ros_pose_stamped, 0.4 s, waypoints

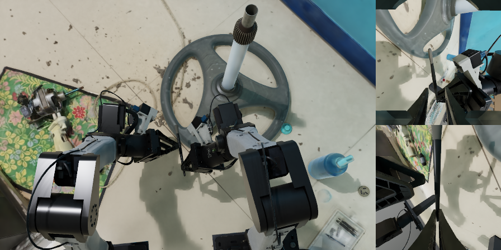R 219 -30 170, -15 71 -69, -6 -70 -71, 6. L 273 5 180, -1 -82 -57, 8 -57 82, 32. Camera 107 -25 1145, 23 -2 -97, -9 -100 0
right_pose: {position: {x: 0.2189, y: -0.0296, z: 0.1699}, orientation: {x: -0.919, y: -0.002, z: 0.083, w: 0.386}}
right_gripper: {position: 0.0064}
left_pose: {position: {x: 0.2733, y: 0.0051, z: 0.1798}, orientation: {x: 0.885, y: 0.034, z: -0.025, w: 0.465}}
left_gripper: {position: 0.0320}

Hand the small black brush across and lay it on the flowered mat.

right_pose: {position: {x: 0.2190, y: -0.0296, z: 0.1701}, orientation: {x: -0.919, y: -0.001, z: 0.083, w: 0.386}}
right_gripper: {position: 0.0000}
left_pose: {position: {x: 0.2655, y: -0.0154, z: 0.1532}, orientation: {x: 0.886, y: 0.068, z: -0.058, w: 0.456}}
left_gripper: {position: 0.0335}
